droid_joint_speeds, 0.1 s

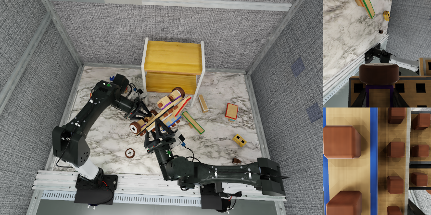R joints 87 74 48 43 63 105, 168 29 367, 91 39 13, -9 51 -86, 63. L joints -18 98 88 -74 61 -19, 260 64 247, -22 -85 -48, 9 -51 86, 31. Camera -91 0 981, 48 0 -88, 4 -100 2

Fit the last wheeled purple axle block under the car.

[0.00, 0.02, 0.04, -0.14, 0.01, -0.08, 0.76, -0.05, 0.04, 0.16, -0.14, -0.15, -0.04, 1.00]
